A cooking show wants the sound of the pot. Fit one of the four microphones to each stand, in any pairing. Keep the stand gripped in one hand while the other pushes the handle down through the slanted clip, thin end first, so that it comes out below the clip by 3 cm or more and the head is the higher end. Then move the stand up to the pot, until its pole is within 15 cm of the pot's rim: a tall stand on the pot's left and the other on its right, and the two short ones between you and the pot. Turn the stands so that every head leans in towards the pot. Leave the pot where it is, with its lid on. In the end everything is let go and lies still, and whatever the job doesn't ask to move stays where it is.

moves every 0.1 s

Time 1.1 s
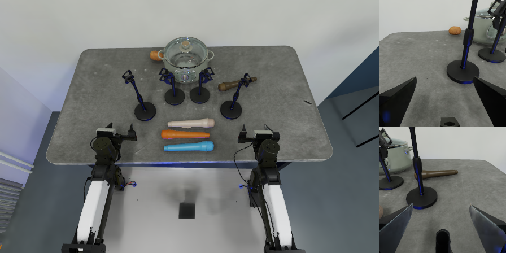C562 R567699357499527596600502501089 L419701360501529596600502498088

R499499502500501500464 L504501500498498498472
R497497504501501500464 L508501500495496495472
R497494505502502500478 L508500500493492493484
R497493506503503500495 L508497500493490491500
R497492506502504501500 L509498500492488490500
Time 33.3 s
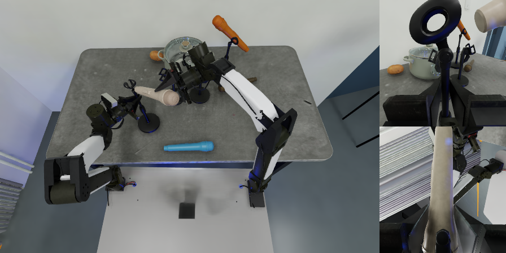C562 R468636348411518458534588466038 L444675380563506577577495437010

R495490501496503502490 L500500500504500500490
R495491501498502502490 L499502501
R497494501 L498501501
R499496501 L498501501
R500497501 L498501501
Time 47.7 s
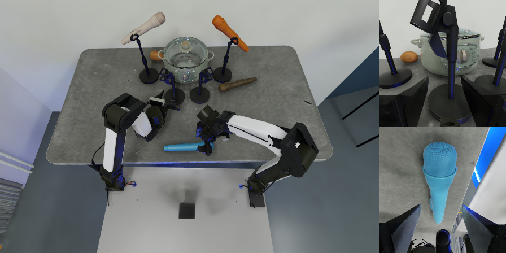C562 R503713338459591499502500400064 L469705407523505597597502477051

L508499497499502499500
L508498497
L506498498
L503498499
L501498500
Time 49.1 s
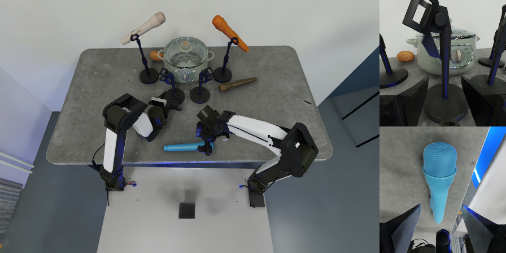C562 R503713338459591499502500400063 L472704407524505597597501476051

R497523503500500500494 L510499524
R498528502500500501495 L509503528500500500493
R498526502 L507506526499501501493
R498518502 L505506519499501501487
R498512501 L504504512499501501491
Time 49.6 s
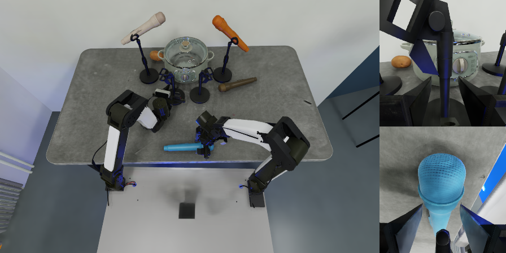C562 R502724338459591499502500400057 L476704418524504597597500476039

R499506500501500501460 L502505505499501501460
R500503499500500500460 L501504502499500500463
R500501500500500500460 L500504501499500500477
R501501500500500500464 L501503500499501500485
R501501500500500500464 L501503500499501500485
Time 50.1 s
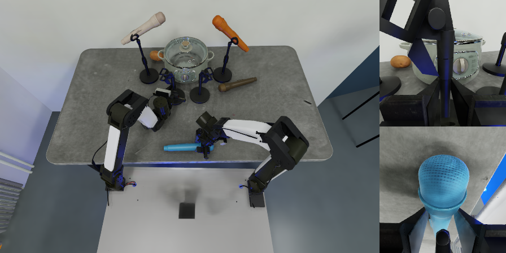C562 R502725338459591499502500400037 L476704419524504597597500476015

R501501500500500500464 L501503500499501500485
R500487500501499500490 L500504500
R500473501502498499490 L501505500
R501463506506495497490 L501505500
R502463509509493495490 L500505500
R504471508509493495490 L500505499
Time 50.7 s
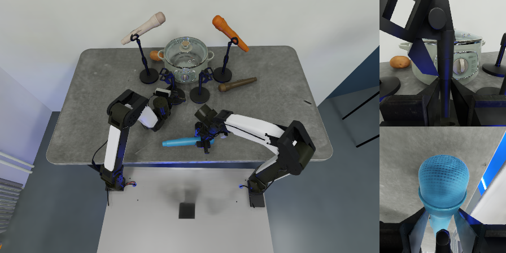C562 R502712342462592505507508401037 L476704419524503597597500476015

R504472510509492495490 L500505499
R504469514510491494490 L500505499
R503470514510492494490 L500505499
R504470514511491494490 L500504499
R504469516511491493490 L500504499
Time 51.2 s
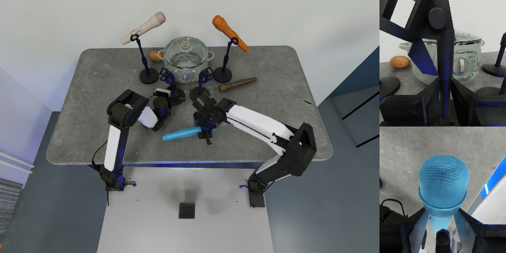C562 R502697349468593515521522405037 L476704419524503597597500476015

R503471516510491494490 L500504500
R502472516510491493490 L500503500
R502470518511490493490 L500503500
R502473518511492494490 L500503500
R502474519511491493490 L500503500
